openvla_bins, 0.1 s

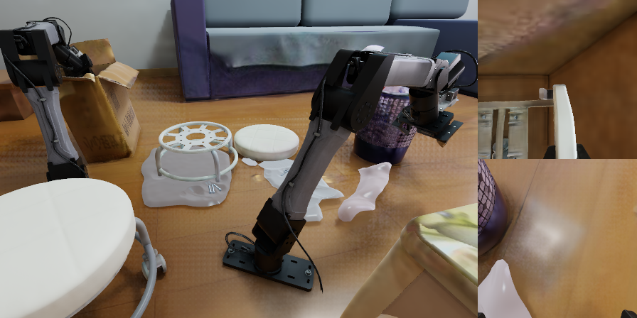R 532 -65 700, 53 51 67, 51 44 -74, 92. L -574 -315 976, 21 27 94, 85 -53 -4, 12. Camera 488, 0 -86 -50

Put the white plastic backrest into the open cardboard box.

128 128 128 128 128 128 254 128 128 128 128 128 128 0
